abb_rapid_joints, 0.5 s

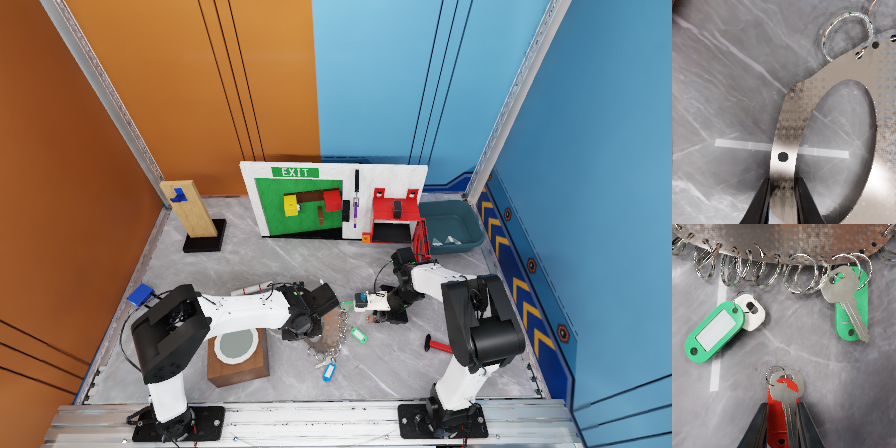R joints 10 98 50 -38 -27 -82, 257 -178 15, -4 45 -89, 100 7 0, 21. L joints -57 108 66 -41 -11 -63, 220 27 15, 21 1 -98, 11 -99 1, 20. Camera -123 -69 888, 64 0 -77, -1 -100 -1
T_ROB_R: MoveAbsJ [10.4,97.8,49.9,-37.8,-26.8,-82.3], vmax, fine, tool0;
T_ROB_R: g_MoveTo 20.7;
T_ROB_L: MoveAbsJ [-57.2,107.9,66.0,-41.1,-10.5,-62.9], vmax, fine, tool0;
T_ROB_L: g_MoveTo 19.5;

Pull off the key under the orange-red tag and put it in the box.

T_ROB_R: MoveAbsJ [10.3,97.8,49.8,-37.2,-27.5,-82.2], vmax, fine, tool0;
T_ROB_R: g_MoveTo 0.0;
T_ROB_L: MoveAbsJ [-55.1,101.5,64.2,-45.4,-10.5,-60.5], vmax, fine, tool0;
T_ROB_L: g_MoveTo 7.8;
